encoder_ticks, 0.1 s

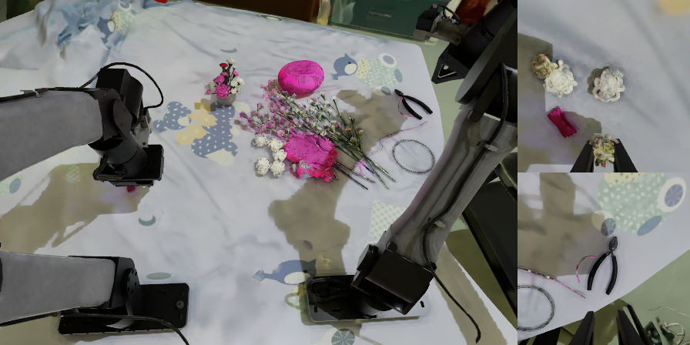R joints -33 131 125 -74 -12 -80, 427 -431 119, 26 10 -96, 73 -68 12, 23. L joints -3 76 39 -42 -2 -4, 232 196 37, 18 3 -98, 0 -100 -3, 18. Camera -80 -2 562, 52 -4 -85, -5 -100 2
1673,3534,3469,1202,1907,1135,23,2009,2918,2490,1575,2031,2008,18

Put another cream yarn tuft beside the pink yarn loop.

1673,3534,3469,1202,1907,1135,22,2024,2930,2455,1646,2052,2033,14
